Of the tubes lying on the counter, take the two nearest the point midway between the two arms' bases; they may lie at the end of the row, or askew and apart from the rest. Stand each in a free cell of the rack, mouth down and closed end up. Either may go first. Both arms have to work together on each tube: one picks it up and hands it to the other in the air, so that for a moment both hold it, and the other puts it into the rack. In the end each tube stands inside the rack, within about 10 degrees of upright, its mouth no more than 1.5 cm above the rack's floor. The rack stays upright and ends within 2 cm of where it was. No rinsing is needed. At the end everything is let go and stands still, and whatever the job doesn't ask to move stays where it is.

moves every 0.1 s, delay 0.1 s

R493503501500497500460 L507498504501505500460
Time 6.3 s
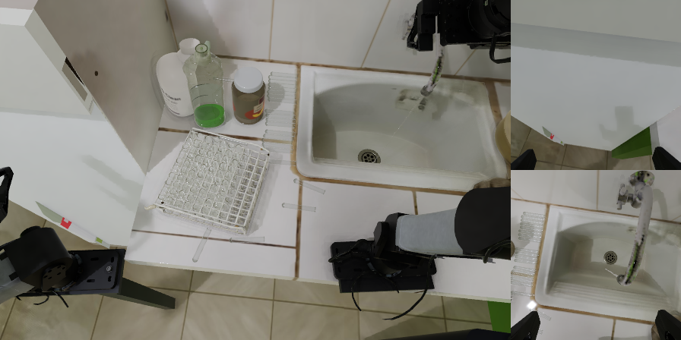C565 R576594353497588548600501505085 L400614304497552585600496505085

R485505501500494500460 L515495508501510499460
R472510502500489500460 L523494511502514499460
R463512502500486499468 L528492512503515499479
R463510502502486499477 L527491512503513499488
R463510501502486499493 L531493511503514499500
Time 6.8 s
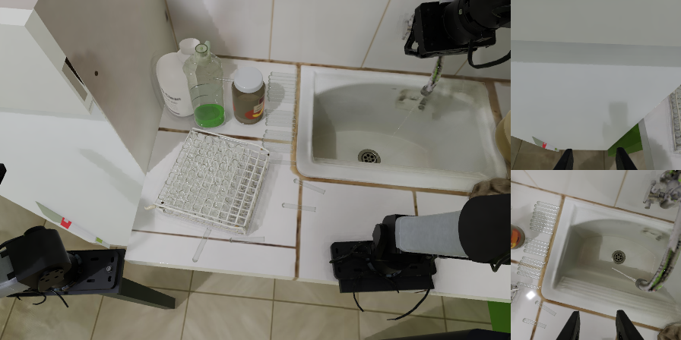C565 R565599353490589545598501520024 L406613307512551585599496489035

R463511500503486500500 L534494511503515499500
R461511499503486500500 L534494510504514499500
R460512497503485500500 L537494508504514499500
R460511495503485500500 L538494507505513498500
R462512494503486500500 L539495507505513498500
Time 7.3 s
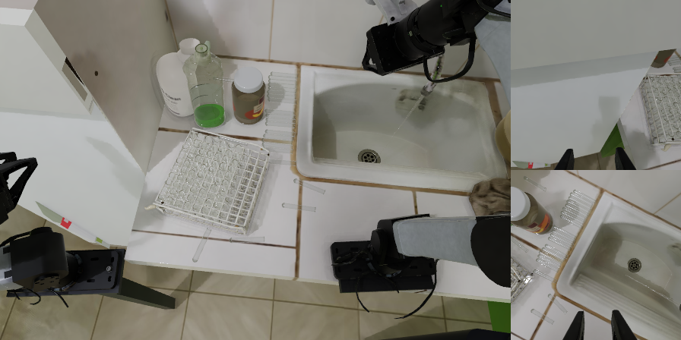C565 R549606350481589541591501541024 L418613310528550582595497469035

R462512491503486500500 L544496504505515497500
R463512489503486501500 L546497502506514496500
R463512487502486501500 L542498502506510495500
R464512485502486501500 L542498500506509493500
R464513483502485501500 L544497497506511492500
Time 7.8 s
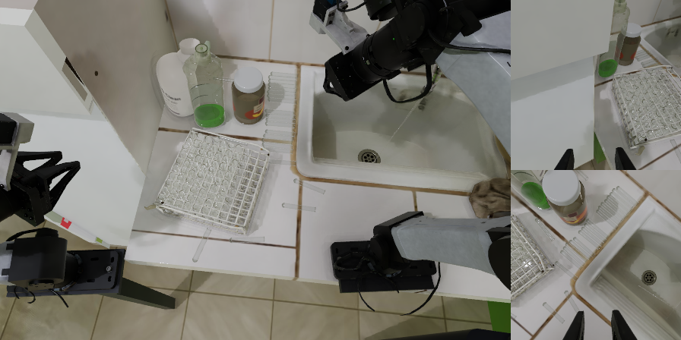C565 R533613343472590535579501561024 L435615310546547575586498449035

R466513481503485501500 L546498495506512492500
R468513479503485501500 L546500492506513492500
R468513477503485501500 L547501488505514492500
R469513477503486501500 L546502485505514491500
R471514475502486501500 L543503483504513490500
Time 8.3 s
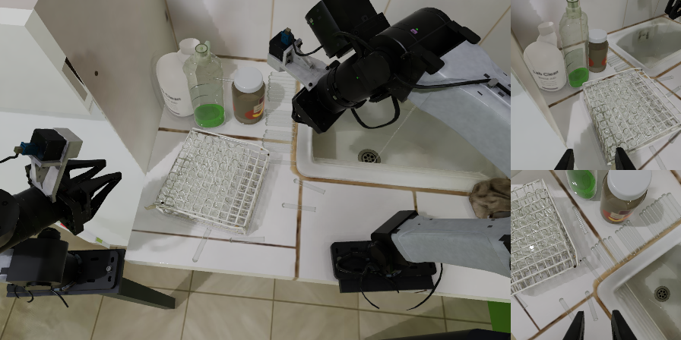C565 R520620333466590527563500578024 L451620307560541569576499435035

R473514473502486501500 L540504483504512490500
R475514473502486502500 L537503484504511489500
R476514470502486502500 L533504483504510489500
R478514469502486502500 L531505481504511489500
R479514469502485502500 L529505479504511489500
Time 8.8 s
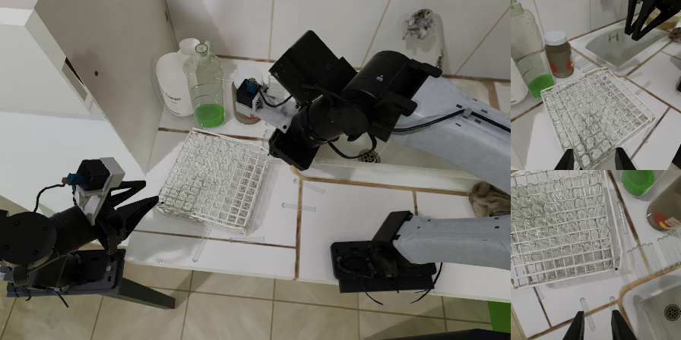C565 R511628319461590519544500590024 L464628300573535558563498422035

R482514468502485502500 L523503483503508490500
R483515467502485502500 L519502485503507490500
R485515467502486502500 L516499488502505490500
R487515466502486502500 L511496493502503492500
R489515465502485502500 L507491497501501493500
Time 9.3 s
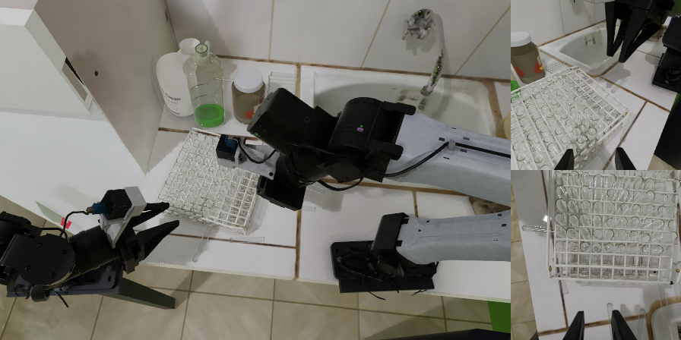C565 R506635304459591510522499598024 L470634294581530551554498416035

R491514466502486502500 L504489500500500494500
R493513469501487503500 L502492500500499495500
R495511474501490503500 L502494500500499496500
R496509479501492503500 L502494501501499497500
R496506483501493503500 L501495501
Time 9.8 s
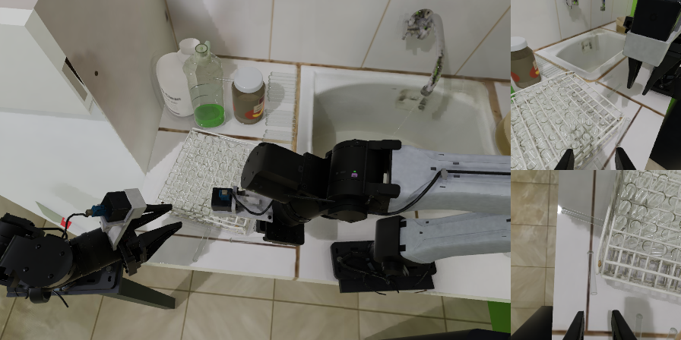C565 R505642291458591502503499600024 L471632294582527551554496416035

R497504486501494502500 L500498501
R497503490501496502500
R498503491501497502500
R499503492501497502500
R499503492501497501500
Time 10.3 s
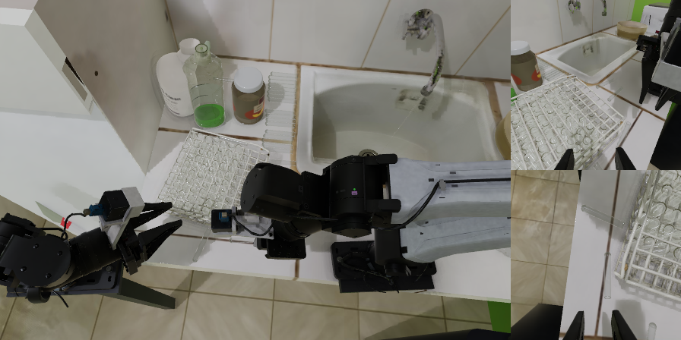C565 R505644286457590499495498600024 L471631294582525552554496416035

R499503492500497501500
R499503492500497501500
R499503494
R499502496
R499500498
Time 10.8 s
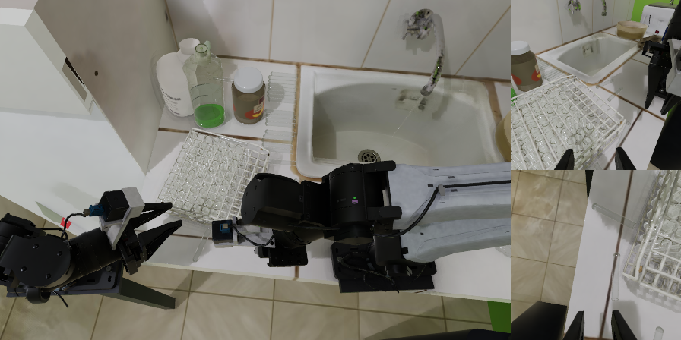C565 R505645284457590498492498600024 L471631294582525552554496416035

hold
hold
hold
hold
hold
hold
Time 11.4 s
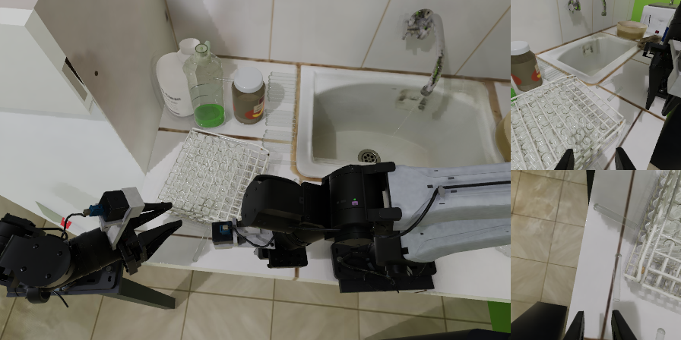C565 R505645283456590498492498600024 L471631294582525552554496416035

hold
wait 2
R499508501500501500506
R499514502500501500506
R498526506499502500500
R496533510
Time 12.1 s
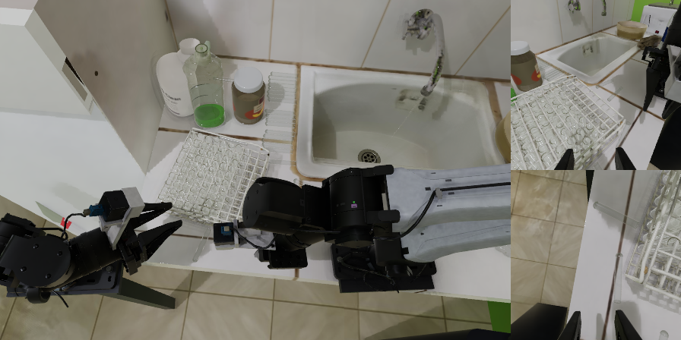C565 R505649283456590498492498600029 L471631294582525552554496416035

R496535514
R494529516
R492519513500499504500
R491514510500498504500
R492512507499497503500
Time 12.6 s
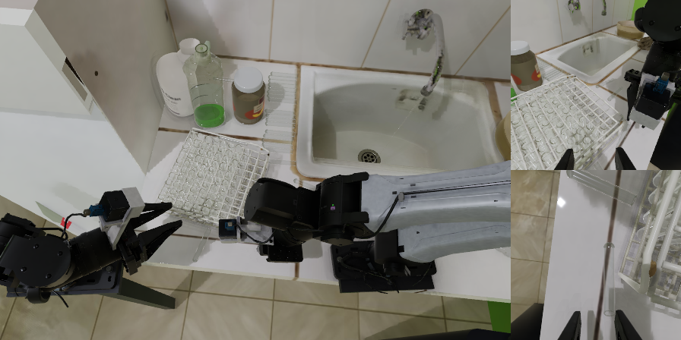C565 R506662289458591501497498600029 L471631294582525552554496416035

R494512506499497502500
R496511505499497502500
R497509504499497502500
R497508502499497501500
R497509501
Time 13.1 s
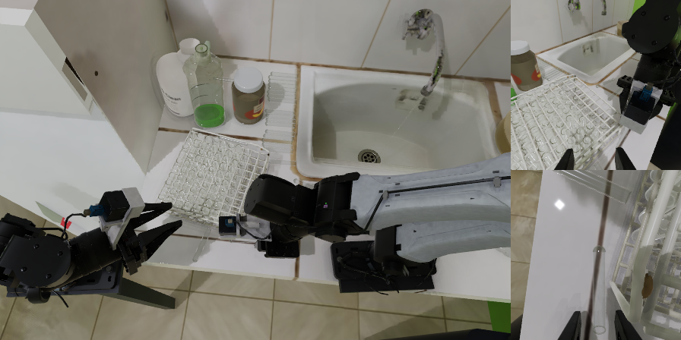C565 R505666292457590501496497600029 L471631294582525552554496416035

R498508500
R499508500
R499506500
R499504499
R499503499
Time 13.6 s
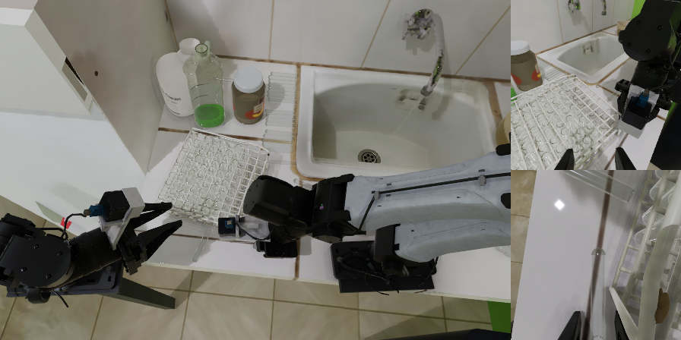C565 R504668292456590501495497600029 L471631294582525552554496416035

R501503499
R501503499
R501503499
R501503499
R502503499
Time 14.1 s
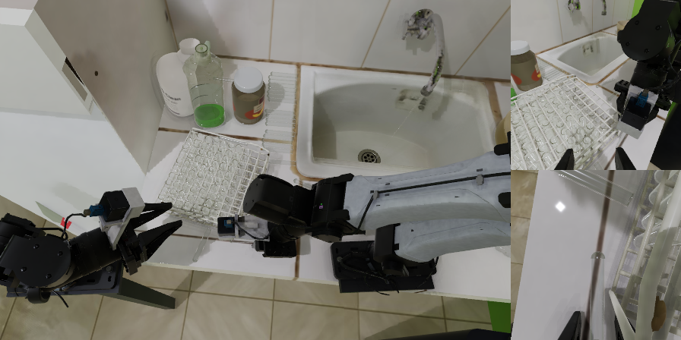C565 R504668292455589499494498600029 L471631294582525552554496416035

R503503499
R504503499
R504503499
R504503499499500498471
R504503499499501498471
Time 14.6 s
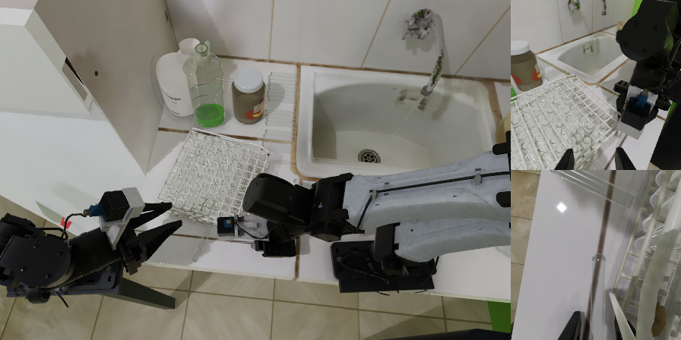C565 R504668291455589497493499600011 L471631294582525552554496416035

R504502500500501498489
R504503502501501498491
R504502502501501498491
R504503502501501498491
R506499499501502497491
R508495497500502496491
R509483491500503495491
R509471486500503494491
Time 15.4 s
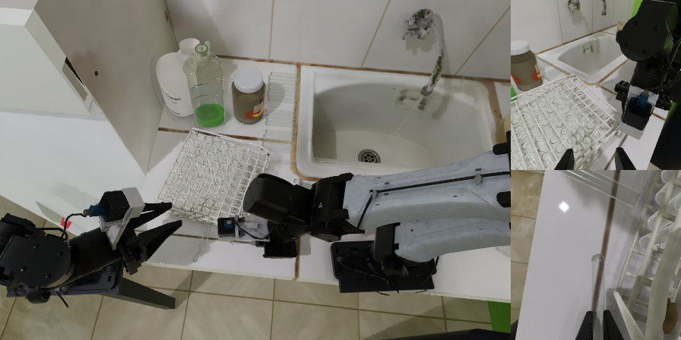C565 R505668290457590498494500600010 L471631294582525552554496416035

R502459483500502498491
R495452484500503501491
R496463490500503502491
R494465490500501504491 L502496499500502499500
R491463489500500506491 L503492498500504498500
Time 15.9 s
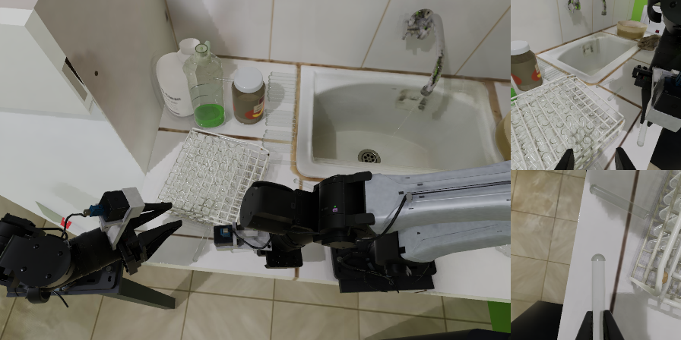C565 R506655284459591497493500600010 L471631294582525551554496416035

R488464490500499507491 L503492498500504498500
R484464497499499513491 L505482497501508497500
R485468503497499516491 L508473495502513496500
R484470508496497520491 L511463493503516494500
R482471511496496524491 L513457488504520492500
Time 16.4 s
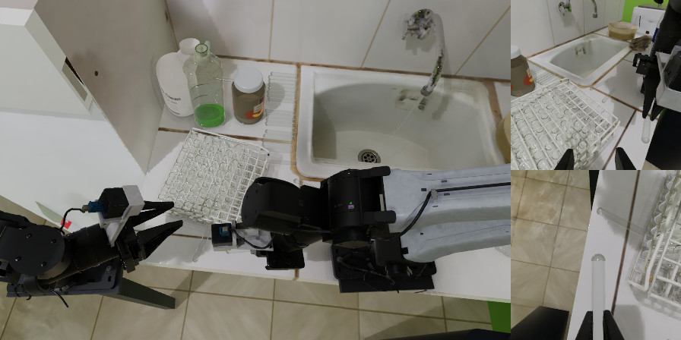C565 R503646284450587495492501600010 L473627294586524545547495412035

R480473509496493526491 L512462485504519493500
R478471506496490528491 L511467485503517493500
R474467505496488530491 L508473486502513493500
R472464505496487531491 L506477491502508494500
R472463504496487532491 L504481494502505495500
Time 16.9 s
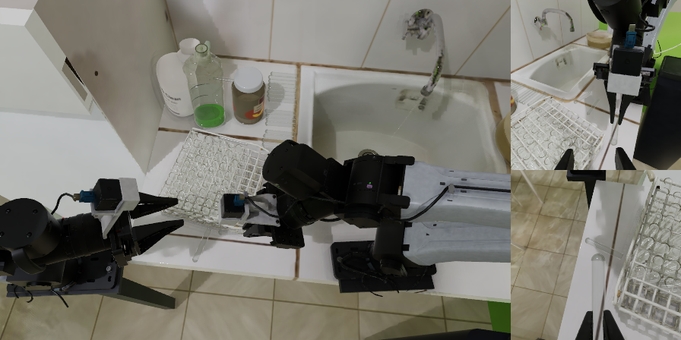C565 R499642290431572487488506599010 L475622291593521531532496405035

R473461504497487533491 L503481498501503495500
R475462504497487533491 L502481499501501495500
R476461504498487532491 L502481500501501495500
R479462502500488528491 L502484500501500495500
R482464499501489525491 L502490501501500497500
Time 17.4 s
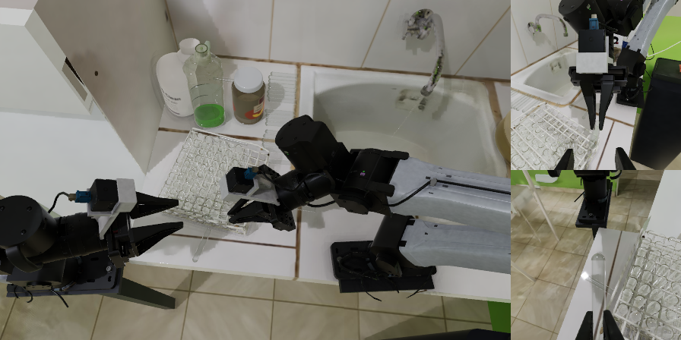C565 R493636294416549476479510597010 L476618290594517528529496405035

R485467497502492519491 L504500502
R487471496502494514491 L506504502
R489474496502496510491 L507507502
R490477496502497508491 L507510502
R490476497502497507491 L507513502
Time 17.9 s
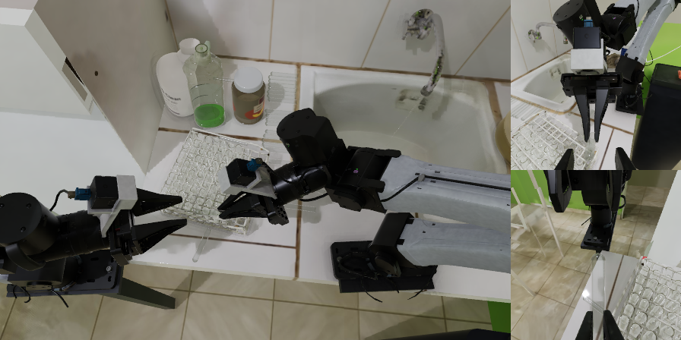C565 R490633294412540472473508596010 L478616291595515529530496405035

R489475497502498507491 L506516502
R488474498502498507491 L506517502
R490476498502498507491 L504514502
R491478500502499507491 L502512501
R492479500502499507491 L501510500
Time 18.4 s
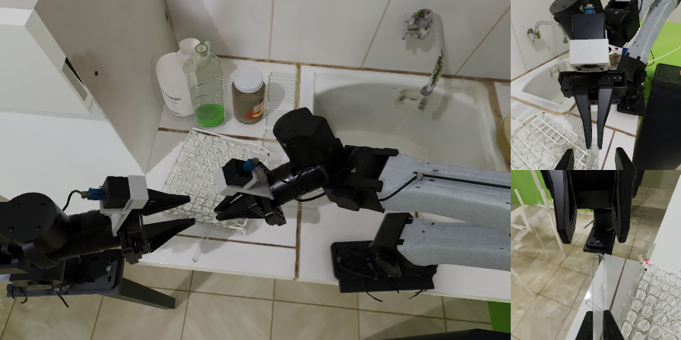C565 R489631293413539471472508596010 L480618291595515529530496405035

R492479500503499507491 L500511500
R492479500503499507491 L500512500
R493479500503499507491 L499513500
R494481501502499506491 L499512500
R496486500502500504491 L499507500
